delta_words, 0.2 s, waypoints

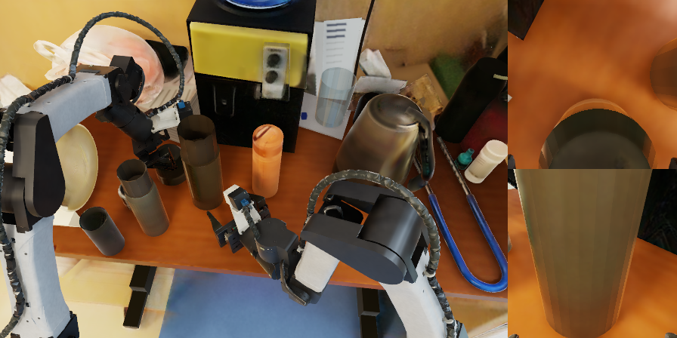R -52 667 398, -59 16 79, 80 -5 60, 82. L -192 637 526, 42 90 11, 31 -3 -95, 93. Camera 715, 1 80 60, 100 -1 0

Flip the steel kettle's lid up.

R right 54 up 46 near 20 tipaway 3 cw 13 tipleft 4 close 42 L left 3 up 63 near 1 tipaway 1 open 1
